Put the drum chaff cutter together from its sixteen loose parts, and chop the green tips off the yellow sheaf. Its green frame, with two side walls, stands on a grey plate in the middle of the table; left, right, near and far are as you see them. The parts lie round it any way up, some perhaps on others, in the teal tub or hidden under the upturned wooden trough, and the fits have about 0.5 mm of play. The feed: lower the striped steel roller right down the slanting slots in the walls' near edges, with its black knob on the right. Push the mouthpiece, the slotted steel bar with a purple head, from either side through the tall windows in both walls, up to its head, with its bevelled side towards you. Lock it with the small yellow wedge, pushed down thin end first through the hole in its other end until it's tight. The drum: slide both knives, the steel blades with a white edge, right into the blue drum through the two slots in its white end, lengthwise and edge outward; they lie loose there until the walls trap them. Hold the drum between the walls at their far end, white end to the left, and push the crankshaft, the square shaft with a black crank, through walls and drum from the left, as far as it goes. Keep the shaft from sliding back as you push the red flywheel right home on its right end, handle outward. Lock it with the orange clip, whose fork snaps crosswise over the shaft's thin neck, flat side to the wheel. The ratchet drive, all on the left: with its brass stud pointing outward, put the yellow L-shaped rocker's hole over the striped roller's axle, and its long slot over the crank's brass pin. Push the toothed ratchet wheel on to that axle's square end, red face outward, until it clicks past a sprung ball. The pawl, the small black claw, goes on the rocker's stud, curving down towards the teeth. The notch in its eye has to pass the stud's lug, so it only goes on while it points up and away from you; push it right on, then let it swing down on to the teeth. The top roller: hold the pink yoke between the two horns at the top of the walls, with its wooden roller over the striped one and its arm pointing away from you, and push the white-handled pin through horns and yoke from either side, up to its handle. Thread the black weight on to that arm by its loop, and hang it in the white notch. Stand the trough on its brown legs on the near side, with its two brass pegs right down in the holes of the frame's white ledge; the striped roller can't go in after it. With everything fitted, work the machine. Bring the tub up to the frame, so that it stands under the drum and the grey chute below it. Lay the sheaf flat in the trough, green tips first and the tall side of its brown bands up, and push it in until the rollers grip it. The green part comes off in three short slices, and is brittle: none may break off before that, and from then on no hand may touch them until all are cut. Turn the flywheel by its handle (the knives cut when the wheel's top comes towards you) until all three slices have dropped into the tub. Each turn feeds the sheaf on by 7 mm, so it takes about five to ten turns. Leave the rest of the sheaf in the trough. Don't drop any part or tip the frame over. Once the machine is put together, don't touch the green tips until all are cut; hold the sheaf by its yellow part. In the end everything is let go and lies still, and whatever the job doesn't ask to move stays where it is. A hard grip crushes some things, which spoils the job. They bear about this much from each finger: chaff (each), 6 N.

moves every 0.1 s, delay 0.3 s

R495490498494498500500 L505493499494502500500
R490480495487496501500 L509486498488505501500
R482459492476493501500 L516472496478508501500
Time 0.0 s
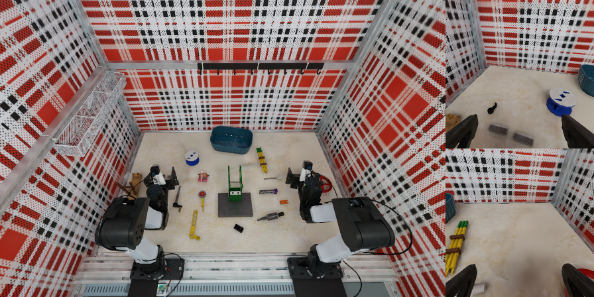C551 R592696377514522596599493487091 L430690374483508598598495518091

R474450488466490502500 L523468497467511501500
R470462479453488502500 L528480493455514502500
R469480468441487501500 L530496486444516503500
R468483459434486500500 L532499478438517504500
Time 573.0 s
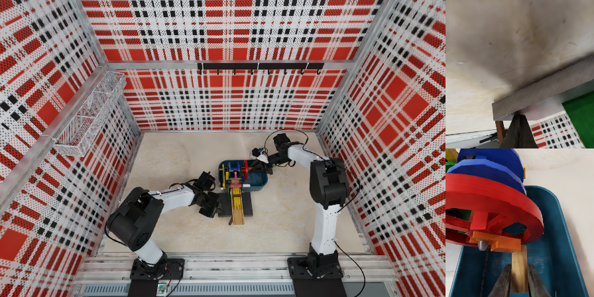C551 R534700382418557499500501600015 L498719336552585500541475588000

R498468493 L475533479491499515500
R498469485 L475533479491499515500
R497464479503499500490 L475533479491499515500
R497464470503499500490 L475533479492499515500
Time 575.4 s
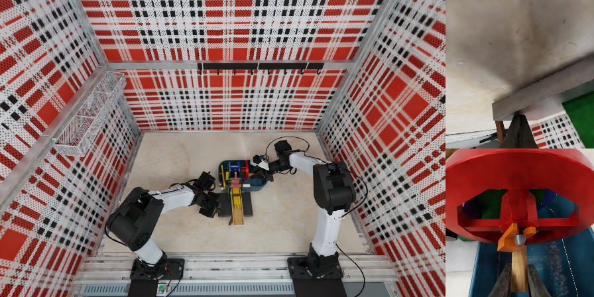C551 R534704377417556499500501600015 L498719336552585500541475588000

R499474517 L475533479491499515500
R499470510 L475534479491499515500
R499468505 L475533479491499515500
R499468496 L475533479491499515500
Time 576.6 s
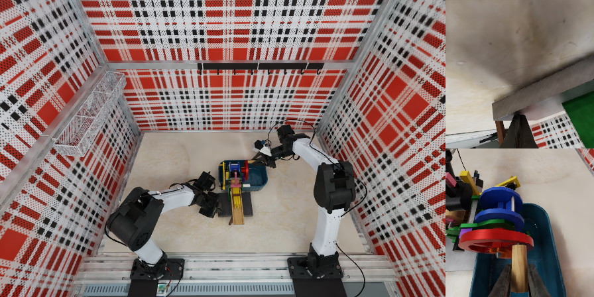C551 R534685377417556501500499600015 L498719336552585500541475588000

R497509476 L475533479491499515500
R497508485504500498490 L475533479491499515500
R497501494506500498490 L475533479491499515500
R497497499507500499490 L475533479491499515500
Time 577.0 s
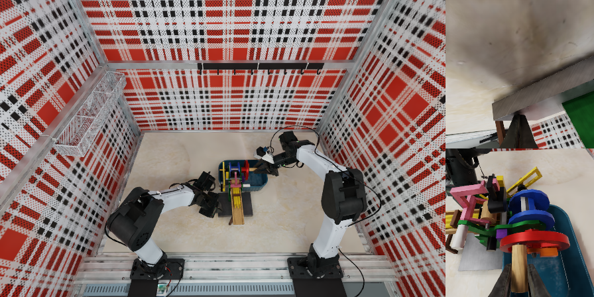C551 R534689366417556496499505600015 L498719336552585500541475588000

R497495500507500499490 L475533479491499515500
R497498499507500499490 L475533479491499515500
R497499498507500499490 L475533479491499515500
R497499498507501499490 L475533479491499515500
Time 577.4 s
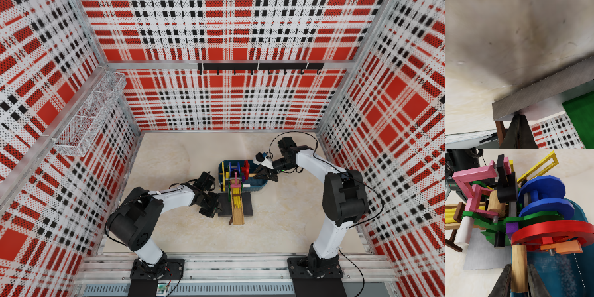C551 R534692364418556496499505600015 L498719336552585500541475588000

R497498497506501499490 L475533479491499515500
R498495498506500499490 L475533479491499515500
R498493499505500499490 L475533479491499515500
R498492499505500499490 L475533479492499515500
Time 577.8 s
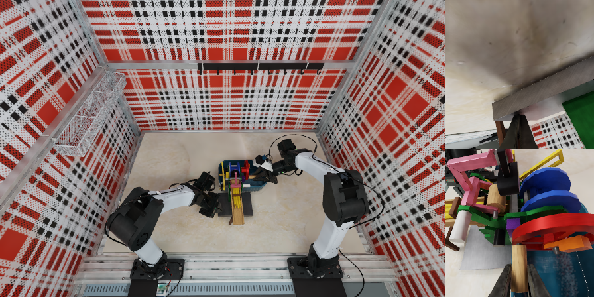C551 R534694364417556498500503600015 L498719336552585500541475588000

R498492499505500499490 L475533479491499515500
R498492498504500499490 L475533479491499515500
R498492498504500499490 L475534479491499515500
R498493498504500499490 L475533479491499515500
R498494498 L475533479491499515500
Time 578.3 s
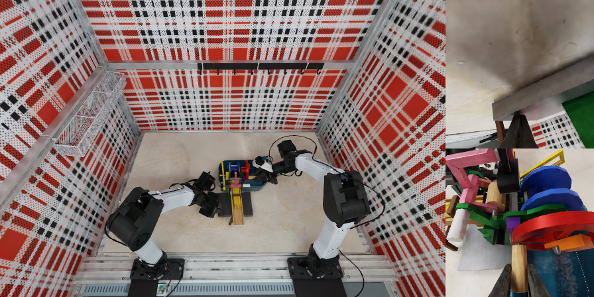C551 R534694364418557499500502600015 L498719336552585500541475588000

R498497499 L475533479491499515500
R498499498 L475533479491499515500
R498500498 L475533479491499515500
R498500498 L475533479491499515500
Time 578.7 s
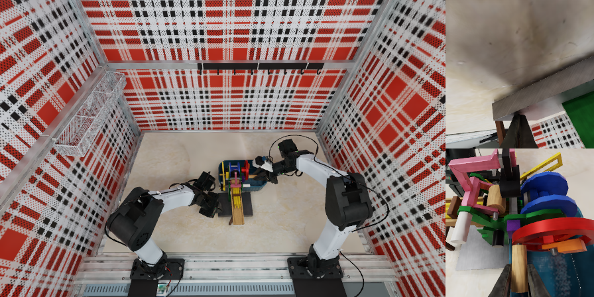C551 R534692364418558501500498600015 L498719336552585500541475588000

R498500498 L475533479491499515500
R498500498 L475533479491499515500
R498500498 L475533479491499515500
R498499499 L475533479491499515500
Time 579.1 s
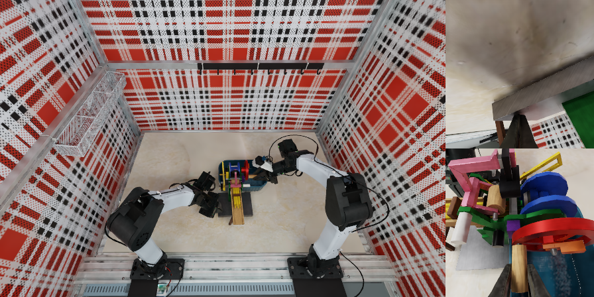C551 R534692364418558501500498600015 L498719336552585500541475588000

R499499499 L475533479491499515500
L475533479491499515500
L475533479491499515500
L475533479491499515500
